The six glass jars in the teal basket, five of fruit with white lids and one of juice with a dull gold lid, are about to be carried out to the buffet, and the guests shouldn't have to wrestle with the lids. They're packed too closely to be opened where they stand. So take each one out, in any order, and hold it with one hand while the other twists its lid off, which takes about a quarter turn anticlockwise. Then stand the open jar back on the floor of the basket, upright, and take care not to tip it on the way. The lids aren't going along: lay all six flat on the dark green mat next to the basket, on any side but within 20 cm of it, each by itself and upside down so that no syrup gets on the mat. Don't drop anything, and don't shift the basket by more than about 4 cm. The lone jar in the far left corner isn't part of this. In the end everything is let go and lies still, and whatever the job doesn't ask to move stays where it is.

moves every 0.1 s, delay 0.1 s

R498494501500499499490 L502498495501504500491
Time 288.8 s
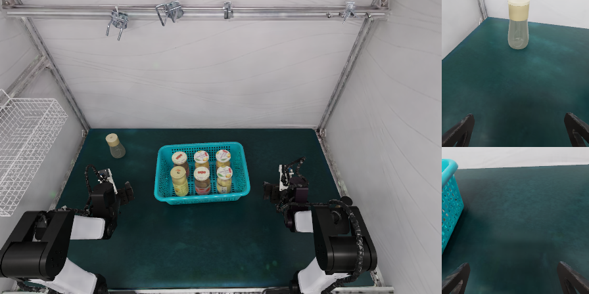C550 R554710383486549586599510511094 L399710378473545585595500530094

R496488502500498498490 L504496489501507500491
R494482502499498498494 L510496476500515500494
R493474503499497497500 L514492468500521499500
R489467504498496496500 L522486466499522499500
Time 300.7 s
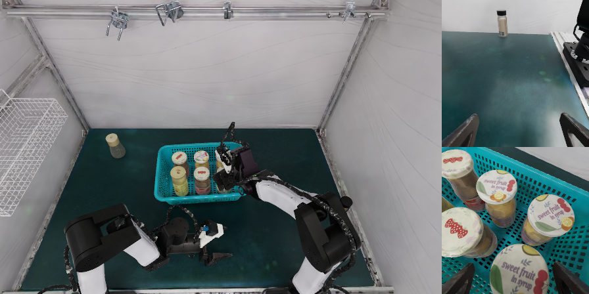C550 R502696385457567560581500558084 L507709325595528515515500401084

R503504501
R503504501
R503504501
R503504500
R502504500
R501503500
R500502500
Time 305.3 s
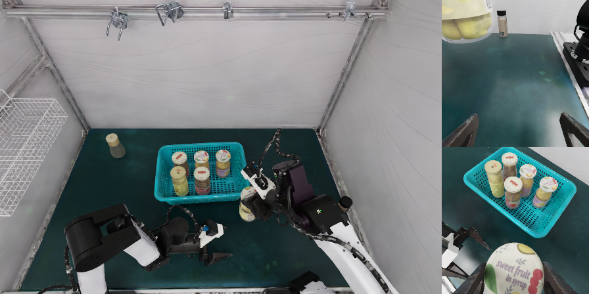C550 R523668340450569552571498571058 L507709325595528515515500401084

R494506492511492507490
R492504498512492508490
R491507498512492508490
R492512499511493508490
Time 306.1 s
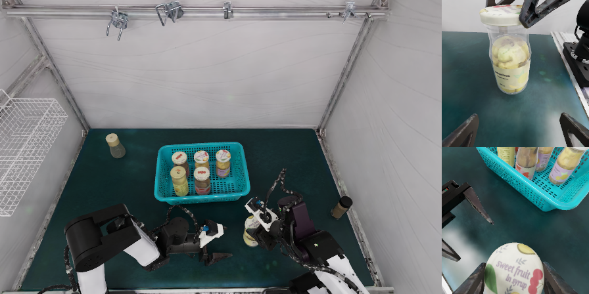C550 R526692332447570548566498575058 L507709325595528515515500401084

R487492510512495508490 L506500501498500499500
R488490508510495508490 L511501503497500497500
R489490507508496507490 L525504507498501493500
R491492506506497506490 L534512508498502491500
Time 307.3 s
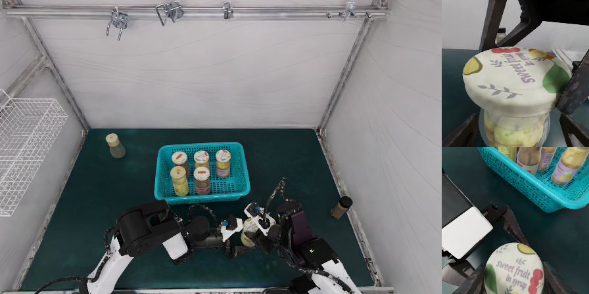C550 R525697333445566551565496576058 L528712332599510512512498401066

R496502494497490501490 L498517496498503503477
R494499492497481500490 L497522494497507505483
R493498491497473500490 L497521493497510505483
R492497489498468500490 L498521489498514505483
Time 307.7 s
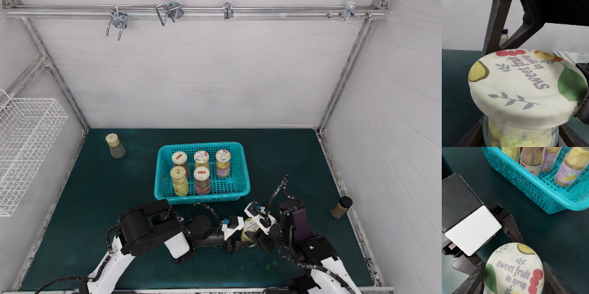C550 R525697334439567542556498583058 L528712333599510510510497401061

R492496486499465501490 L498521487499515505490
R493496484500464501490 L498521486499516505490
R493496483500464501490 L498520486499516505490
R494495483500465502490 L497520486499516505490
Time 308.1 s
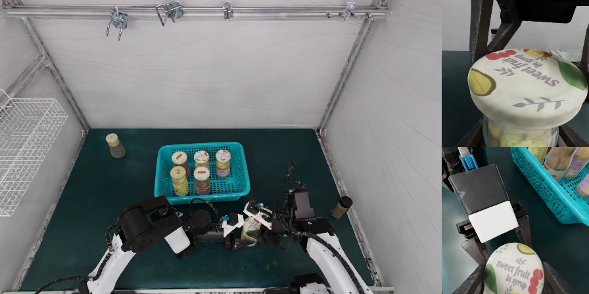C550 R525697334431569523530498596058 L528712333599510500500497400061

R494495483499465502490 L497520487499516505490
R495495482498466502490 L497520487499515504490
R497496481497467502490 L497520487499515504490
R498495481497467503490 L498519487499515504490
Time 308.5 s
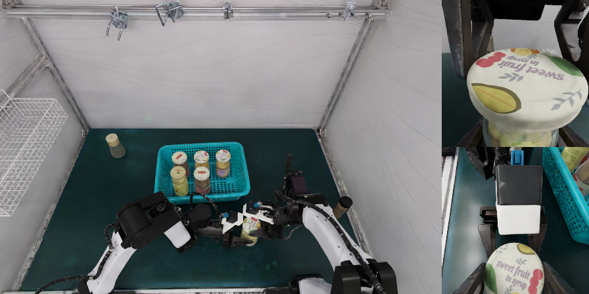C550 R524697334428570503503498600058 L528712333599510491491497400061

R498495481496468503490 L498518487499515504490
R498494481496468503490 L498516487499515503490
R500495481495469501490 L499513487500515501490
R502497482494470499490 L500511487501514500490
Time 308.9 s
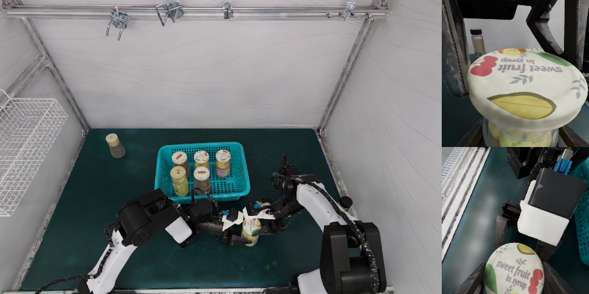C550 R525697333431569480470498595058 L528712333597510479480497402061

R503486483495479498490 L499511487501511500490
R504478484497488499490 L499511488501509501490
R503474485497495500490 L498511488501507501490
R506474484495502501490 L498511489500506501490
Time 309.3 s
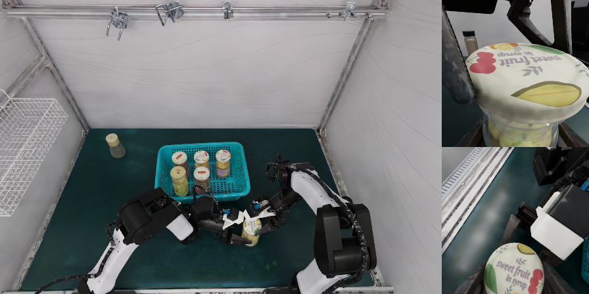C550 R525695333435571474458495590058 L528712332596510475475499403061

R508476483492507501490 L498511490500505501490
R509479481490510501490 L498511492499504501490
R507481480488509502490 L499511493499503501490
R505484478487509502490 L499511493499503501490
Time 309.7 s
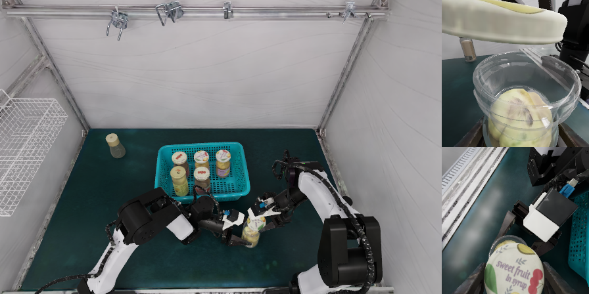C550 R528690334433572482463489592058 L528712331596509473473499404061

R503486478486509503490 L499511494
R501487479485513505490 L499511494499502501532
R501486480484517507490 L499511494499502501532
R499487481485516507490 L499512494499502502524
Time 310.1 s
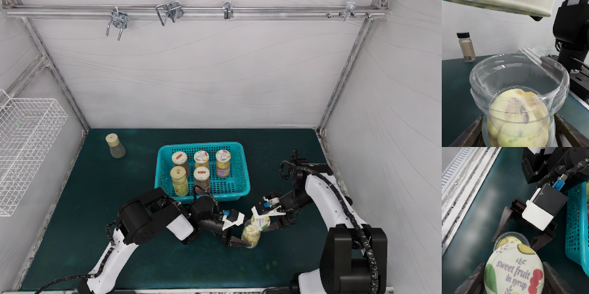C550 R531688333432572488473490596058 L528711331596509473472500404091

R495488483486511507490 L499513495498502502500
R492490484487507507490 L499514495498501503500
R492492485487505506490 L499514495498501503500
R493493485488504506490 L499514496498501503500
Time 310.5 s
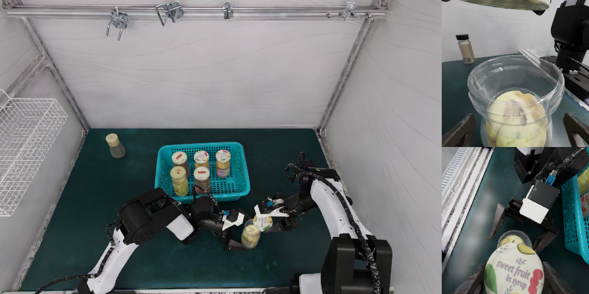C550 R532687332430571492480492598058 L528711331596508472472500404092

R493493486489503506490 L499514496498501503500
R493493486489503506490 L499514496498501503500
R493493486489503506490 L499514496498501503500
R493493486489503506490 L499514496498501503500
R493493486489503506490 L499514496498501503500
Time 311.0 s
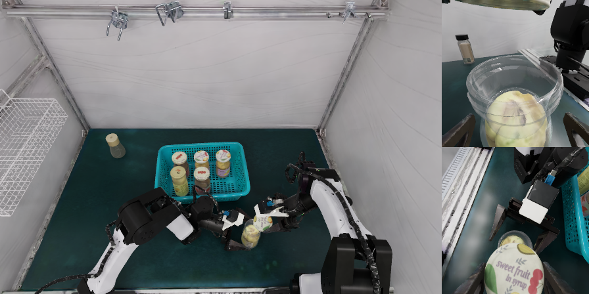C550 R532687332430571492480492598058 L528712331596509472471501404092

R493493486489503506490 L499512497498501503500
R494493486489502505490 L500507498
R496495488491502503490 L500504499
R498496490493501502490 L500504499
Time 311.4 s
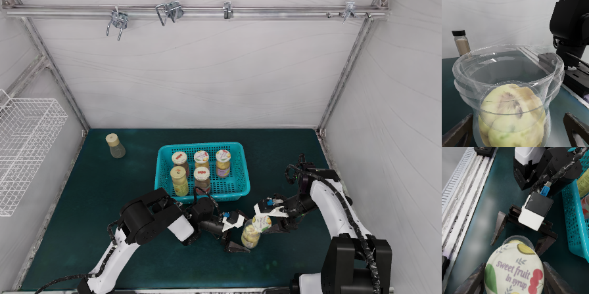C550 R531686330427567490483496598058 L528714330595509471471500404092

R499498492494501501490 L500504499
R499498493495500501490 L499505499
R499498493495500500490 L499504500
R499498493495500500490 L499504500
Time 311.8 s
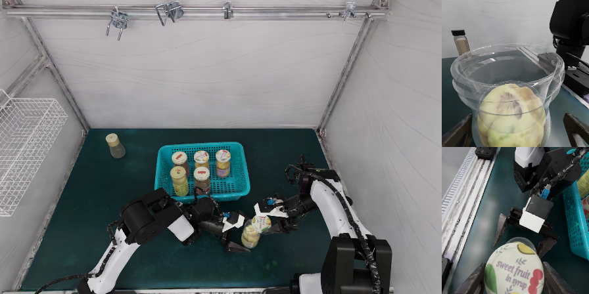C550 R530686330426567490483497599058 L528714330595510471471500404092

R499498493495500500490 L499503500
R499499493496500500490 L499504500
R499499494496500500490 L500504500
R499499495497499500490 L500503500
R499499495497499500490 L499503500
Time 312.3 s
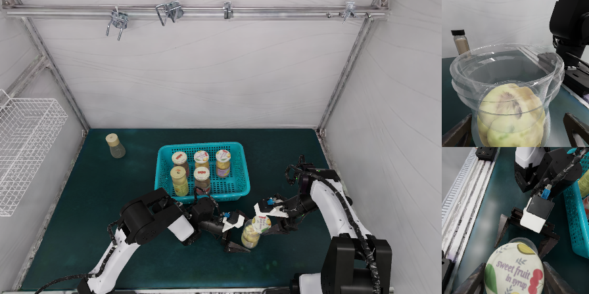C550 R530686330426567489484498599058 L528714330595510471471499404092

R499499495 L499504500
R499499495 L499504500
R499499496 L499504500
R499498501497504500490 L498497502499499500500
R498498507496508500490 L497491504500499499500
R497496513494516501490 L492483508500495498500
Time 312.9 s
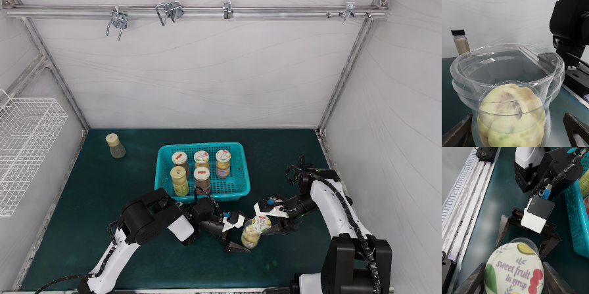C550 R530685330426566490488502599058 L528714330595510471471499404092

R496493518493521501490 L487475511501491497500
R495491519492524502490 L483471512501487496500
R494490520490526503490 L483465516502483495500
R494490520489526505490 L481462517502480494500
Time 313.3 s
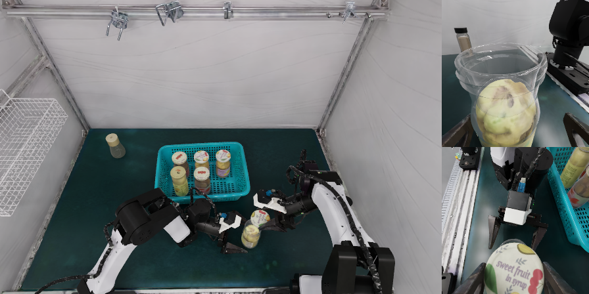C550 R530683334425566501508508599058 L524711330597510476477498403092

R494488521489526506490 L479463516502478495500
R494486521489526507490 L478462513500479497500
R494483521490525508490 L479461511499480498500
R493481520490524510490 L481455510499481498500
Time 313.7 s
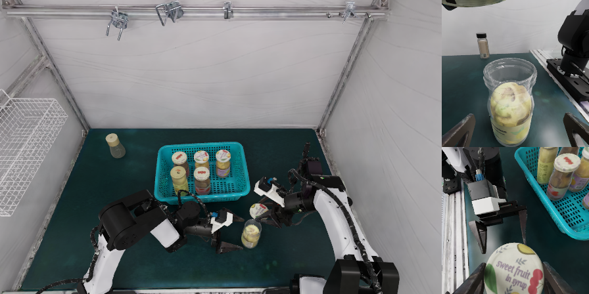C550 R529680339423563513533521592058 L518704331599510492493498400092

R493480520490523512490 L481455509498482498500
R493479519490522513490 L482454510498483496500
R493477518490521513490 L483454509499485494500
R494480515494515511490 L488468508499488495500
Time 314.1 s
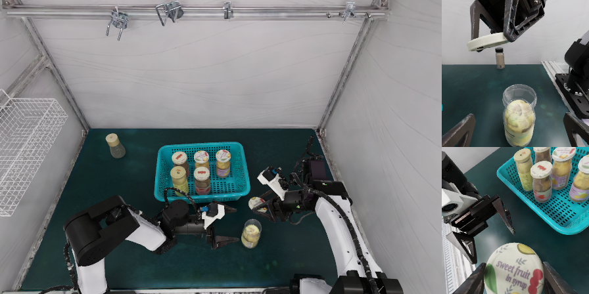C550 R527675343421556525552538577058 L513687333600504507507500400092

R494480513495513511490 L489467508500490492500
R494481512495512511490 L490463509502491488500
R495480512496511510490 L489459508504492486500
R494477512496511511490 L490446509507492482500
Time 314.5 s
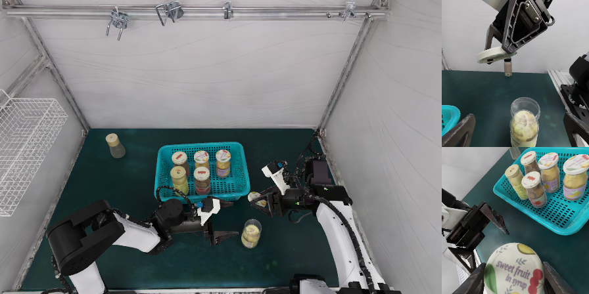C550 R527671344420551531557550565058 L511681335599498513513500401092

R494475512496512512490 L490438510509492480500
R494476511497510512490 L491440510508492481500
R494472510496511514490 L490437510508492479500
R494469510495512516490 L489434510508491478500
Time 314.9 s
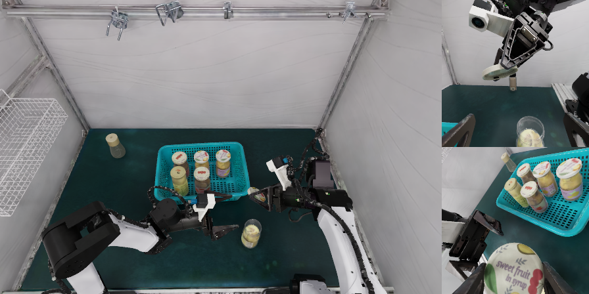C550 R526667346418546536558561554058 L511671336598487516517504401092

R494465509493512518490 L492435512508491478500
R493462508493512520490 L495437512507491478500
R493460506492511521490 L508449515505491483500
R493462505493509520490 L517465516502492489500
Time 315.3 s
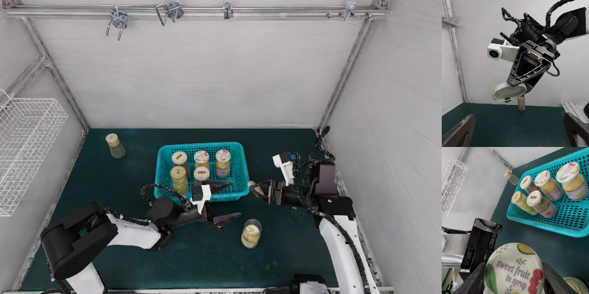C550 R524659346416536542551578537058 L512657339593470520523507403092

R495467505496506515490 L517482516499493494500
R495469505498505513490 L516490516498494497500
R496472504499505512490 L514493514498494498500
R496472503500504511490 L514490512500495498500
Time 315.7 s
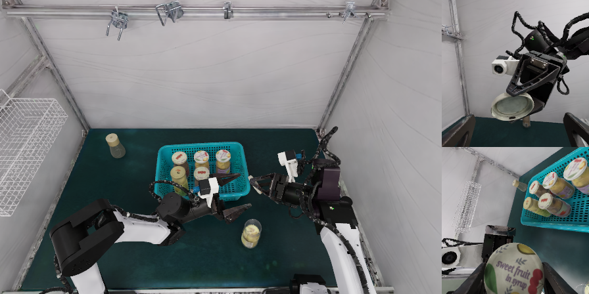C550 R523653346415528544541588523058 L519652342591466522526507404092

R497475503502503508490 L511491509500495498500
R497479504505502505490 L508493509500496499500
R498482504507502503490 L507494508499496499500
R498483503508501502490 L507493508499497498500
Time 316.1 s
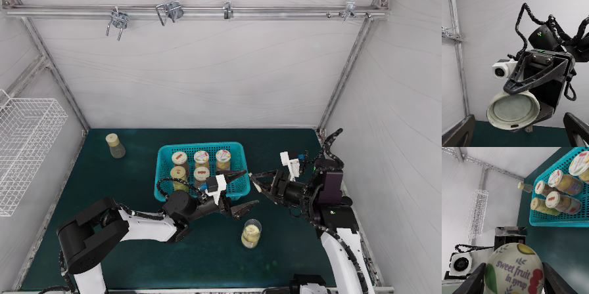C550 R523650345414524545534593516058 L522651343591465523527508404092

R498484503509501501490 L507493507499497498500
R498486504509501500490 L504494506499497498500
R500488503509501499490 L503493506500497498500
R501489503509502499490 L503493506500497498500
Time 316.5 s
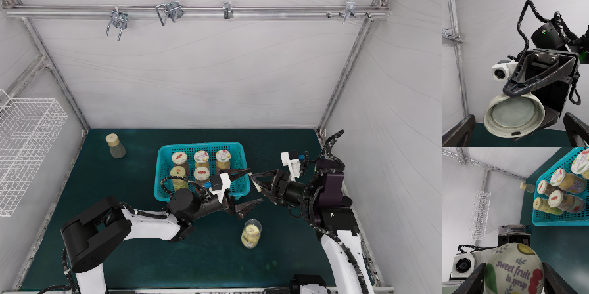C550 R522649345414522545532593515058 L525650343591464522527508404092

R501489503509502498490 L502493505501498499500
R501490504509501498490 L501495504
R501490505509501498490 L499496503
R501490505509501498490 L499496504
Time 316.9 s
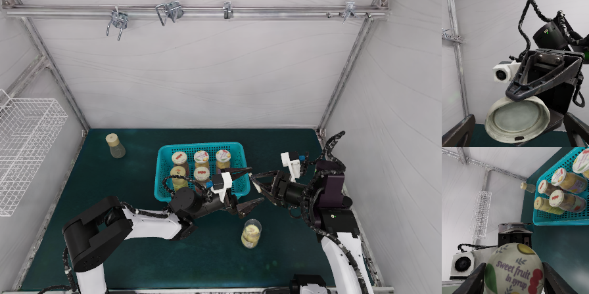C550 R522649344414522545532593516058 L526649344591464522527509404092

R500490505509501498490 L498495504
R500490505509501498490 L498495504
R501490505509501498490 L498495504
R501490505509501498490 L498495504
R501490505509501498490 L498495504
R500490505509501498490 L498495504
R500490505509501498490 L499495503
R501490505508501498490 L499496502
R501490505508501498490 L499497502
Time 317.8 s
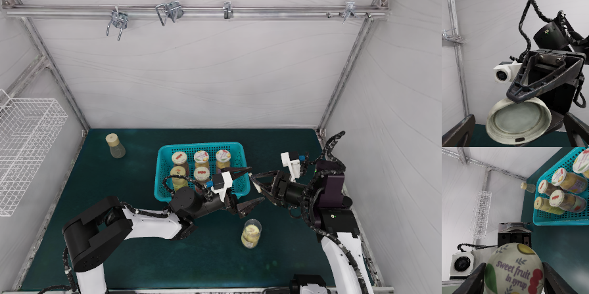C550 R522649344414522545532593516058 L526649344590464523527509404092

R500490505508501498490 L499498502
R500490505508501498490 L499498502
R501490505508501498490 L499498502
R501490505508501498490 L499498502
R500490505508501498490 L499498502
R500490505508501498490 L499498502
R501490505508501498490 L499498501
R501490505508501498490
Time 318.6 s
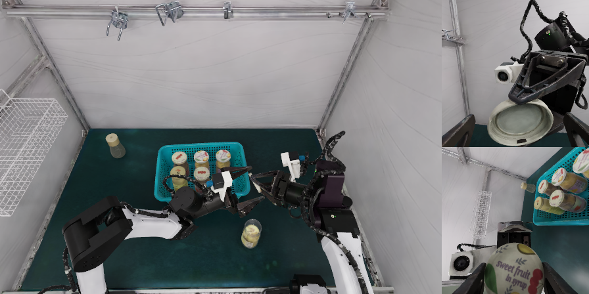C550 R522649344414522545532593516058 L526648345590463523528509404092

R501490505508501498490
R501490505508501498490
R500490505508501498490
R500490505508501498490
R501490505508501498490
R501490505508501498490
R501490505508501498490 L499499500501501500460
R501490505508501498490 L499499500501501500460
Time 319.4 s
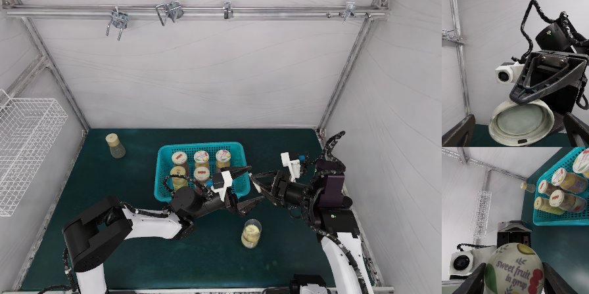C550 R522649344414522545532593516058 L525648345590463524529508405074

R501490505508501498490 L500499499500501500469
R500491505508501498490 L500499499500500500485
R500491505508501498490 L500499499500500500486
R501491505508501498490 L500499499500500500486
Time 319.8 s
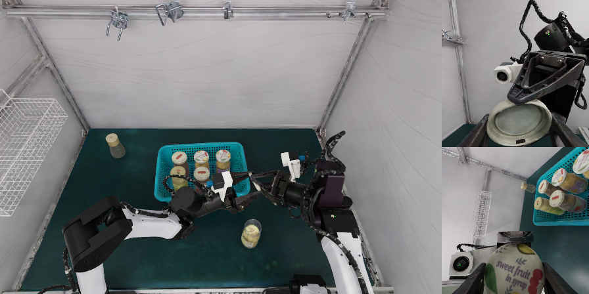C550 R522649344414522545532593516058 L526648344590463523528509404058

R501491505508502498518
R501491505507501498518
R501492505507501498515
R501494503504501499500
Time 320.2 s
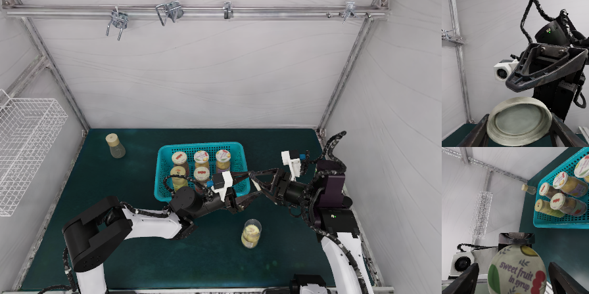C550 R522648345414521546533592520075 L526649344590464523528509404058

R501494503503501499500 L499498500
R500495503503501499500 L499498500
R505491504505501497513 L486493492502502497490
R510487506507501495513 L474487485503504494490
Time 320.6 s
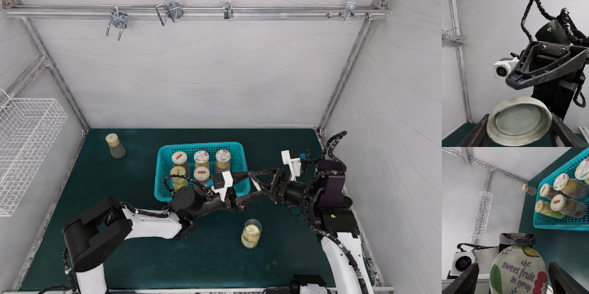C550 R522647345414520546533592522080 L526649344590464523528509404058

R511487506507501495507 L472485483504505494490
R506502502505502491500 L466492485501503497490
R500521499501503488500 L464504488497502501490
R499532499500505485500 L462519489493501506490
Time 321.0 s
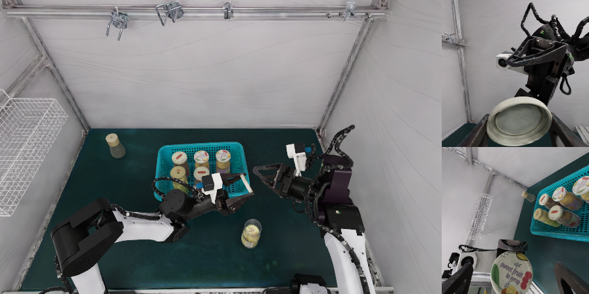C550 R525646347417524550542586528087 L515649341590465524528507404058

R498538498501505481500 L460522492490499509490
R498543496501506478500 L461524494487497512490
R500539497501506480500 L468521496488498511490
R502539496501505479500 L469525497486497513490
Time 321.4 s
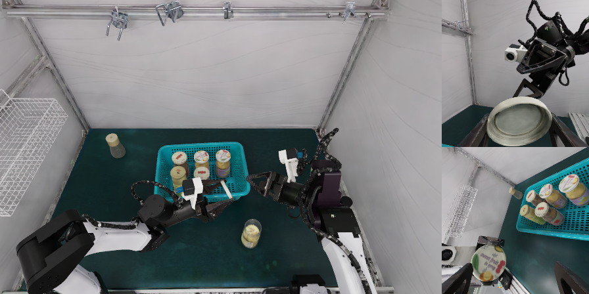C550 R522653345422534552555578531087 L503652340591473530532501405058

R504539495502505477500 L469533499483496516490
R504535495501503480500 L473535498484497515490
R505535493502502479500 L471535497483497515490
R507535493502502478500 L469540498481496517490
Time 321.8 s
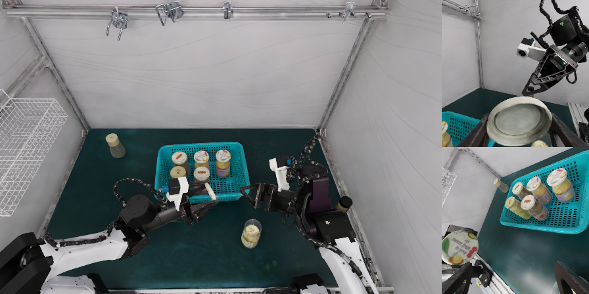C550 R521662343430547554569563534087 L492656340591488539538494408058

R507531493502502481500 L474540497482497516490
R508532491503501479500 L471538496482497518490
R511533491504501477500 L469543496481498521490
R509527493502501481500 L475538497484499518490
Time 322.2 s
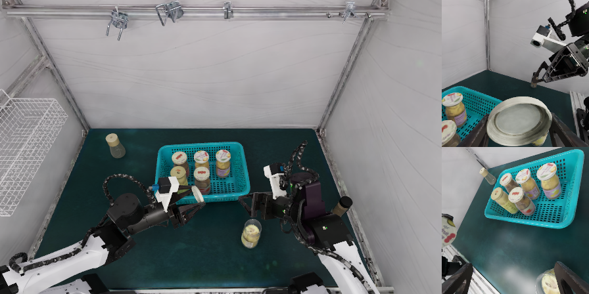C550 R521668340437555555578550539087 L483662340589505545545487412058

R512527493503500480500 L473533494484499517490
R514528493504500478500 L471529492483499517490
R512525493503500482500 L475520493487499513490
R513526491503499480500 L473518491487499513490
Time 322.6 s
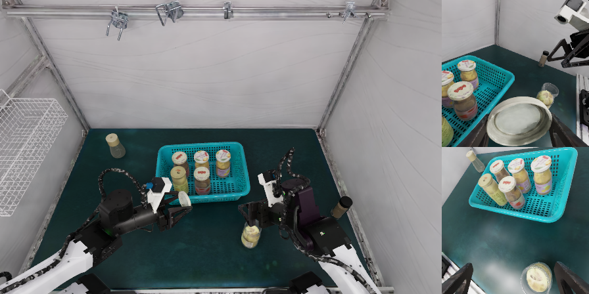C550 R523674337446563556584532544087 L472669340583525549554482418058

R515524492504499479500 L470524490485499514490
R513521493503499482500 L474521492487500512490
R515523492504499480500 L472520490486500512490
R517523493505498478500 L470521488485500513490
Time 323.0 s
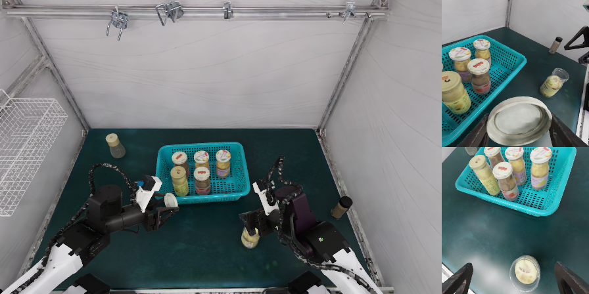C550 R525677336453567558586518548087 L463673340577539550560480423058

R515521493503499481500 L475517489488500510490
R511522498504499484500 L474520489487500511490
R507522502506499488500 L473524489485500512490
R504519502506499490500 L476520492486500510490
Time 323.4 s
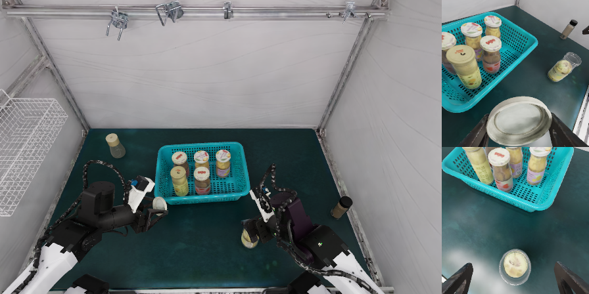C550 R526684333461572558584502554087 L451679340567556549569479431058

R500523508506500494500 L474522492486499511490
R496526514506502498500 L472526491485499512490
R496528515504503499500 L474523492487499511490
R497525511502503499500 L472526494487498512490
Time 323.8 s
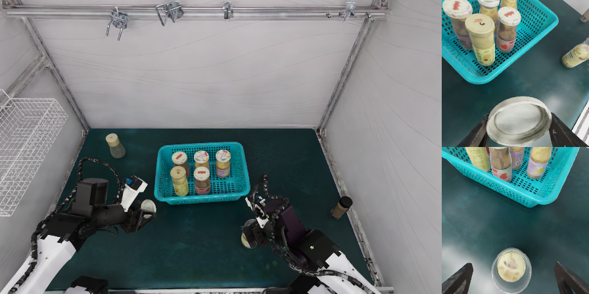C550 R526692334463572559583498555087 L443684340558568545574479437058

R499518508501502500500 L470529495487497514490
R500513505 L473526496488497512490
R501510501499502501500 L474530494487496512490
R500508498498502502500 L474533493486496512490
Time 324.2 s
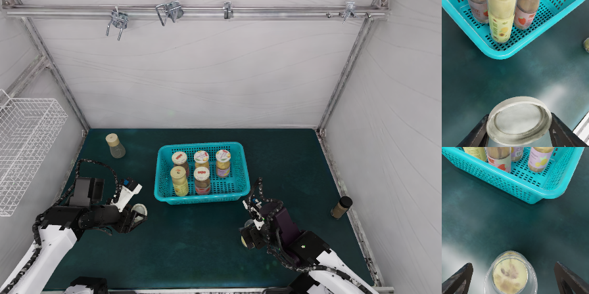C550 R525697335464572559583497555087 L434691339547579540580481443058

R500507496497502502500 L475534493486496512490
R500507496497502502500 L474539494485495512490
R501506497497503502500 L474542494485494513490
R501505498498503501500 L477540494487495511490
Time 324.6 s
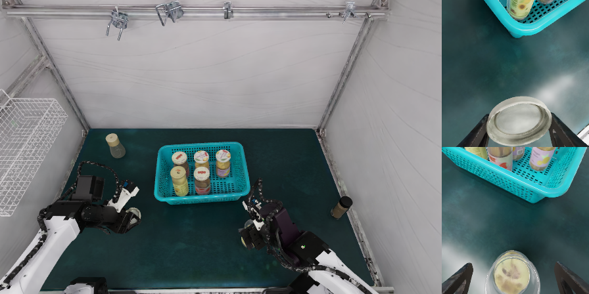C550 R525697335463573558583498556087 L427700340534588533585485450058

R502505498498503501500 L476542494486493512490
R502505498498503501500 L474542495485491512490
R502505498498503501500 L478536496487492510490
R502505498498502501500 L482538494486491511490
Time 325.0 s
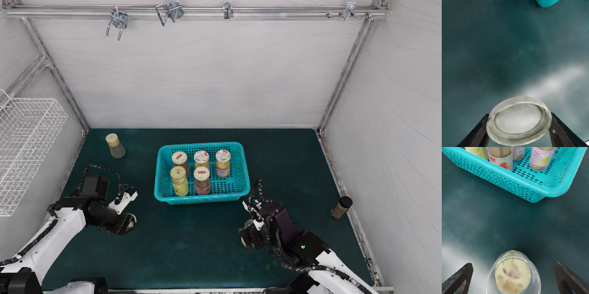C550 R525697335463573558583499555087 L419712340520595522590491458058

R502505498498502501500 L487536492486491511490
R502505498 L491535491486492510490
R502506498 L495532493486492510490
R503506499499503500500 L496526496488492509490
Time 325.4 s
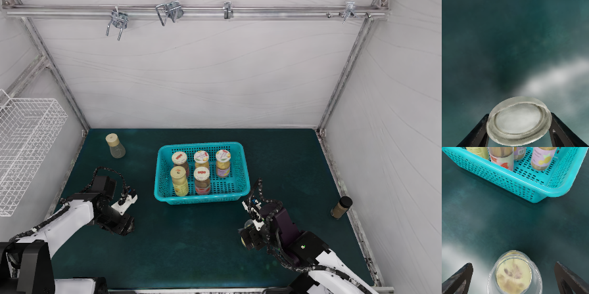C550 R524697335462573557583500556087 L416719340510599514593496464058

R503506499499503500500 L498522498490493509490
R503505499499503500500 L497513500493494506490
R503505499499503500500 L499510499495496504490
R503505499499503500500 L499510495494497503490
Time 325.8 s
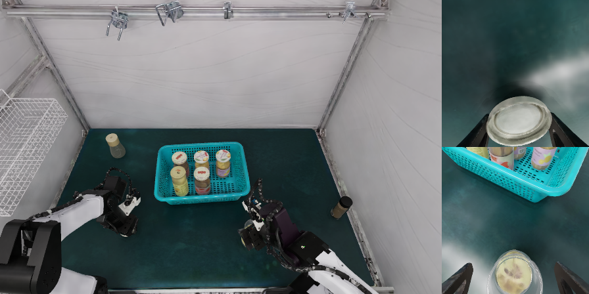C550 R524697335462573557583500556087 L416723341503600509595500468058

R503505499499503500500 L501512491492499502490
R503505500499503500500 L501510488491500502490
R503505500499503500500 L500508486491501502490
R503504500499503500500 L500506484491502502490
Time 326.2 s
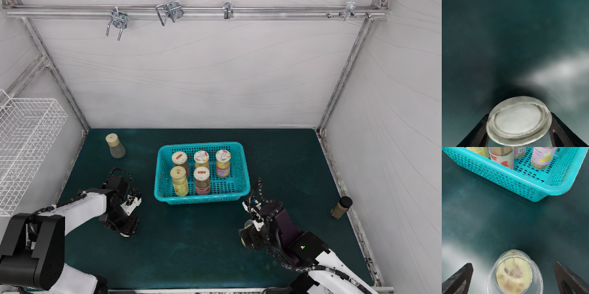C550 R524698335462573557583500556087 L416725341501600506595501468058

R503503500 L500506483491501501490
R503503500 L500506484492501501490
R502503500 L500506485492501501490
R502503500 L500506485492501500490
